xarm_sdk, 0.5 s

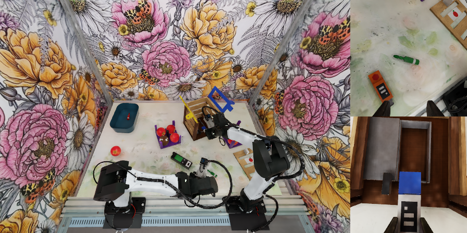R 404 -164 66, 49 23 -84, 42 -91 0, 24. L 99 -96 119, 48 -50 -72, -44 -85 29, 42. Camera -138 63 879, 64 -1 -77, 0 -100 1
right.set_servo_cartesian([404.4, -163.6, 65.5, 179.9, -32.9, 25.0])
right.set_gripper_position(219)
left.set_servo_cartesian([98.6, -95.7, 118.8, 157.8, -39.1, -12.9])
left.set_gripper_position(384)

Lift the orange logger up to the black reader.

right.set_servo_cartesian([473.0, -142.5, 56.9, 178.1, -33.1, 24.5])
right.set_gripper_position(162)
left.set_servo_cartesian([95.4, -83.1, 99.6, 169.4, -34.1, -3.8])
left.set_gripper_position(388)
